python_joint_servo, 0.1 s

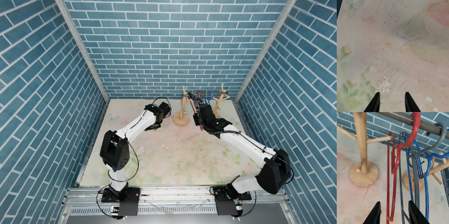R joints 33 83 69 -25 29 1, 392 -150 249, 83 -5 -55, 15 -94 31, 35. L joints -33 105 94 -73 -30 -50, 350 174 173, 34 37 -86, 35 -90 -24, 33. Camera -124 65 892, 63 -2 -77, -2 -100 2
right.servo_j([0.581, 1.445, 1.204, -0.434, 0.513, 0.015])
right.gripper.move(0.035)
left.servo_j([-0.582, 1.832, 1.634, -1.268, -0.521, -0.875])
left.gripper.move(0.033)

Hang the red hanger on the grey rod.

right.servo_j([0.581, 1.432, 1.216, -0.456, 0.507, 0.024])
right.gripper.move(0.036)
left.gripper.move(0.034)
